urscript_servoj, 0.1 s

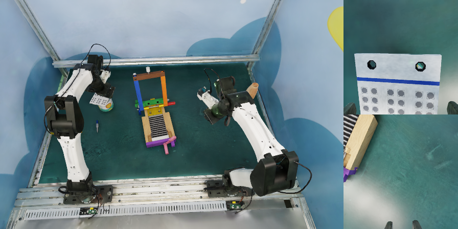R joints 12 72 64 -60 -10 -22, 271 -223 189, 35 24 -91, 57 -82 0, 18. L joints -4 122 106 -57 -4 15, 481 284 109, 29 6 -96, -29 -95 -15, 90. Camera -196 -40 946, 54 -3 -84, -5 -100 0
servoj([0.2027, 1.2481, 1.1253, -1.0418, -0.1696, -0.3756]) # right
rq_move(203) # right
servoj([-0.0694, 2.1365, 1.8475, -0.9962, -0.0755, 0.2581]) # left
rq_move(1) # left

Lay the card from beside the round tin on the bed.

rq_move(206) # right
servoj([-0.0580, 2.1548, 1.8495, -0.9716, -0.0699, 0.2682]) # left
rq_move(0) # left
